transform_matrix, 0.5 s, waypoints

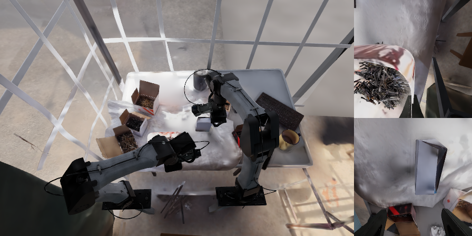R 330 -160 128, -7 -3 -100, 100 -1 -7, 74. L 139 38 118, 21 -11 -97, -97 -15 -19, 3. Camera -105 26 906, 50 -1 -87, -3 -100 -1
right matrix: 0.011 0.997 -0.073 0.330 1.000 -0.012 -0.026 -0.160 -0.027 -0.073 -0.997 0.128; gripper: 0.074
left matrix: 0.130 -0.970 0.206 0.139 -0.982 -0.154 -0.109 0.038 0.137 -0.188 -0.973 0.118; gripper: 0.003

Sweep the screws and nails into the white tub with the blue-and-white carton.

right matrix: -0.001 1.000 -0.006 0.333 1.000 0.000 -0.015 -0.160 -0.015 -0.006 -1.000 0.149; gripper: 0.075
left matrix: 0.073 -0.982 0.175 0.159 -0.988 -0.095 -0.120 0.043 0.135 -0.164 -0.977 0.087; gripper: 0.000
